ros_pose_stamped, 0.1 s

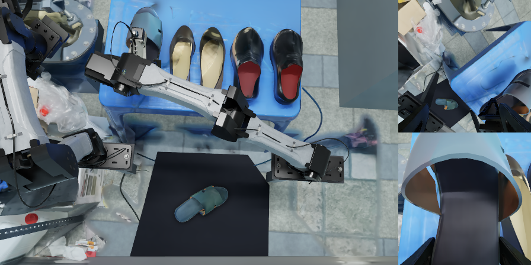R 256 185 585, 59 -1 -81, -3 -100 -1, 74. L 219 381 726, 28 5 -96, 78 -59 20, 86. Camera -104 4 1455, 20 1 -98, 6 -100 0
right_pose: {position: {x: 0.2555, y: 0.1854, z: 0.5852}, orientation: {x: -0.950, y: 0.015, z: -0.312, w: 0.002}}
right_gripper: {position: 0.0738}
left_pose: {position: {x: 0.2185, y: 0.3808, z: 0.7262}, orientation: {x: 0.881, y: 0.450, z: 0.139, w: 0.043}}
left_gripper: {position: 0.0857}

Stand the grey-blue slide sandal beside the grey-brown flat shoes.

right_pose: {position: {x: 0.2528, y: 0.1842, z: 0.5382}, orientation: {x: -0.951, y: 0.003, z: -0.308, w: -0.034}}
right_gripper: {position: 0.0325}
left_pose: {position: {x: 0.2185, y: 0.3809, z: 0.7259}, orientation: {x: 0.881, y: 0.450, z: 0.139, w: 0.043}}
left_gripper: {position: 0.0866}
